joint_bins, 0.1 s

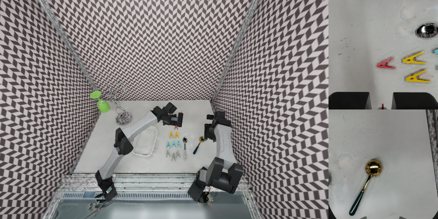R joints -68 77 66 -62 -1 -9, 228 -385 137, 28 -8 -96, -18 -98 3, 49. L joints 4 138 140 -62 1 55, 383 -107 139, 30 -41 -86, -90 18 -40, 3. Camera -113 -88 881, 64 2 -77, 0 -100 -2

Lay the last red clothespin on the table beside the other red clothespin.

128 128 128 128 128 128 166 128 132 133 126 130 142 0
